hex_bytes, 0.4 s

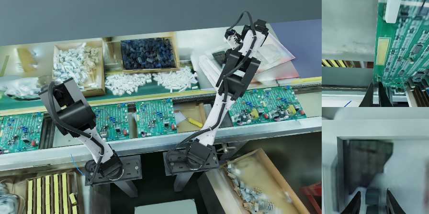R 337 761 690, -17 92 35, 91 1 41, 35. L -314 855 347, 8 96 -28, 98 -2 21, 7. Camera 1106, 0 87 49, 100 -1 0

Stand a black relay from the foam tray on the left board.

80180C8007F77F8801A2E800800800800800800FFF
